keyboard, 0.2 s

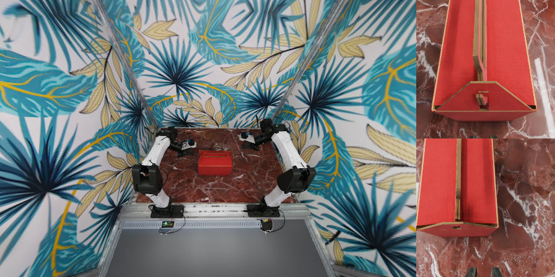R 236 621 435, -66 74 11, 6 -8 99, 12. L -94 669 409, 77 64 -1, -1 0 -100, 9. Camera 890, 1 78 63, 100 -2 0

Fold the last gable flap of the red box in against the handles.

R> d2 f12 s4 k1 j1 x1 L> x1
